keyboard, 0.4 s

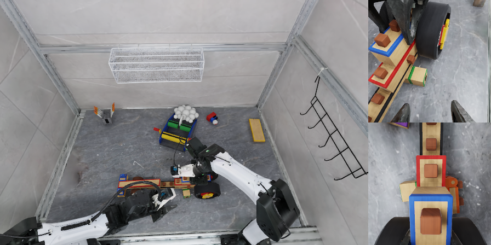R 55 808 309, -24 97 -1, -2 0 100, 31. L -34 811 218, 79 51 36, 41 1 -91, 45. Camera 912, 2 79 61, 100 -2 0

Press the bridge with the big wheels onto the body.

R> d2 f4 s2 l1 x31
